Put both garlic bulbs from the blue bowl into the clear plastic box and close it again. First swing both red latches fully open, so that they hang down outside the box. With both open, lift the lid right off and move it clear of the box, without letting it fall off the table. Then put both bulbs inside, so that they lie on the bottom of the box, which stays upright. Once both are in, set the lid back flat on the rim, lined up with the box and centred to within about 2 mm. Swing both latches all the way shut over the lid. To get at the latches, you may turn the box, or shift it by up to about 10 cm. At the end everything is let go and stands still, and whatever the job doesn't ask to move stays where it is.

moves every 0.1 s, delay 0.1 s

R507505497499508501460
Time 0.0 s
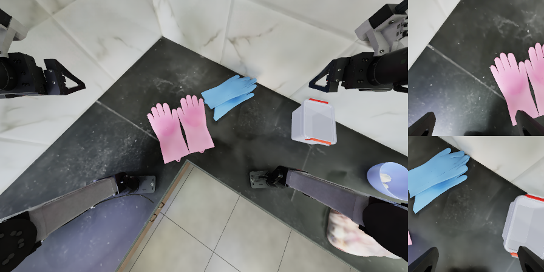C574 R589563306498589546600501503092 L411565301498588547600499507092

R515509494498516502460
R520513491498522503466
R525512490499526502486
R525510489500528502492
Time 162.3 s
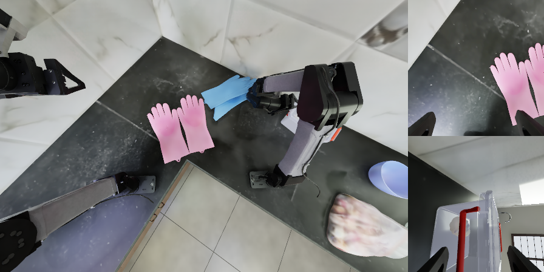C574 R611622322598521499521404482069 L411565301498588547600499507092

R509502500
R509500500
R507497501
R506494502504499500500
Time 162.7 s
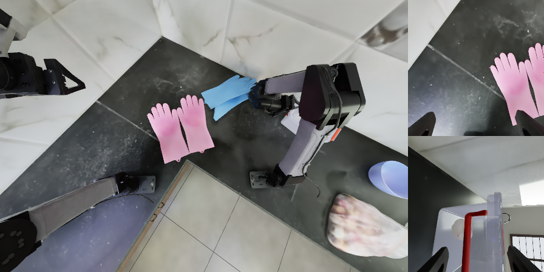C574 R613625322598521498521403485069 L411565301498588547600499507092

R504492502505499500500
R502491502505499500500
R501490501506499500500
R501491501505499500500
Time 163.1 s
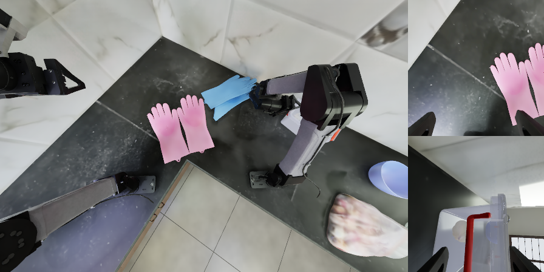C574 R614625322598521498521403486069 L411565301498588547600499507092

R501490500506500500500
R501491501505500500500
R501494501504500500500
R501498500
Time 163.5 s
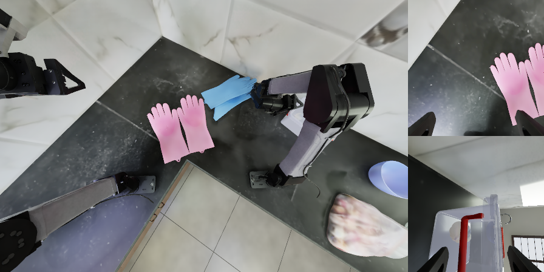C574 R614623322598522500521404482069 L411565301498588547600499507092

hold
hold
hold
hold
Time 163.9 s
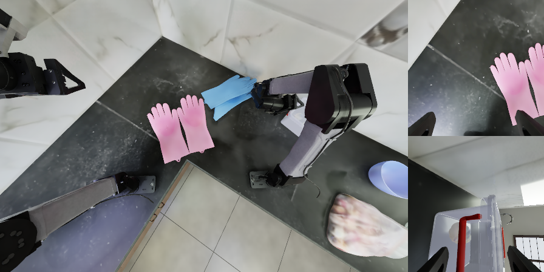C574 R614623322598522500521404481069 L411565301498588547600499507092

R502502499499500500495
R503504499499501500495
R503505499499501500495
R501505501500501500495
R499508500500501501495
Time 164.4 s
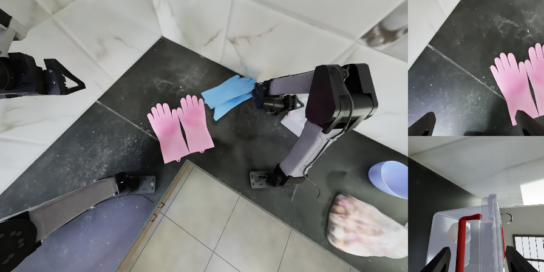C574 R615623322598522499521404482062 L411565301498588547600499507092

R499511500500501502495
R498514499499501503500
R498514499499501503500
R498516496498502503495
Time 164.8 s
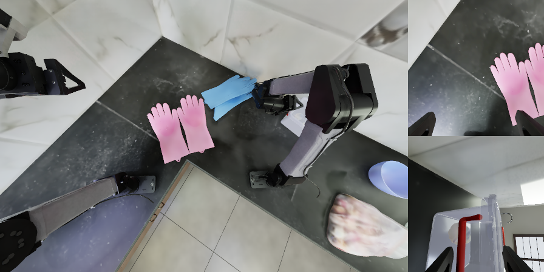C574 R615623322598522499521404480058 L411565301498588547600499507092

R499518494496503503495
R499519493496503504500
R498519494496503504495
R498519494496503504495
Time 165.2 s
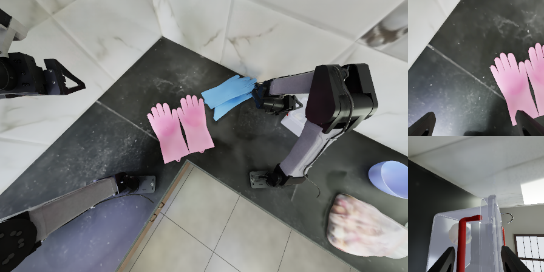C574 R615623322598521499521404480054 L411565301498588547600499507092

R499519494496503504495
R498519495495503504508
R498519495495503504500
R498518495496502504500
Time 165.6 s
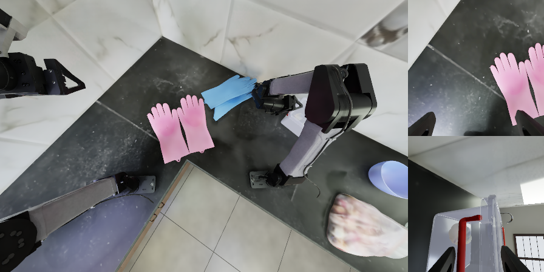C574 R615623322598520499520404481054 L411565301498588547600499507092

R498517494497502505500
R498517494497502505500
R498517494497502505500
R498517494497502505500
R498517494497503505500
R498517493497503506500
R498517493497503506500
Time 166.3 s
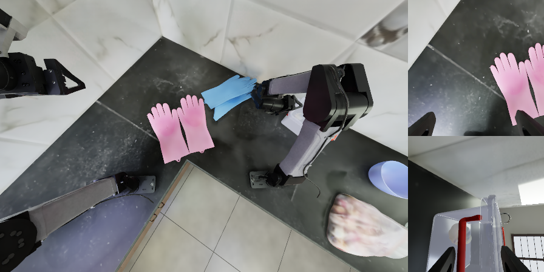C574 R615623322598519499519404481054 L411565301498588547600499507092

R498517494497502505500
R498517494497502505500
R496518496502502511500
R494519499506501516500
R492518501511501520500
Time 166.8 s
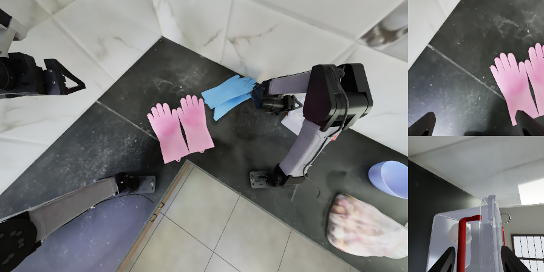C574 R615623322598520500519404481054 L411565301498588547600499507092

R489518504514501524500
R488518507516501526500
R487517509519501528500
R486516510521501529500
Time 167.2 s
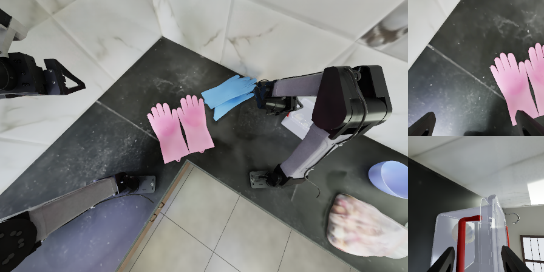C574 R615623321596529501529408475056 L411565301498588547600499507092

R486515512523501530508
R486518512520501527500
R486520512516500523500
R488520511512500518508
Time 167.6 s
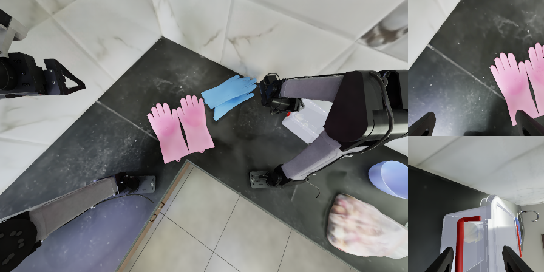C574 R614622321591541504539415465058 L411565301498588547600499507092

R489518510510500516500
R490516509509500515500
R489516509509500515500
R490516509509500515500
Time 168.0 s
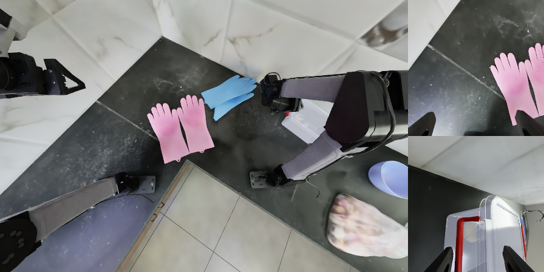C574 R614622322591542505541416464059 L411565301498588547600499507092

R490516509509500515500
R490516509509500515500
R490516509509500515500
R489516509509500515514
R490516509509500515507
R490515508508500514500
R491512507507500512500
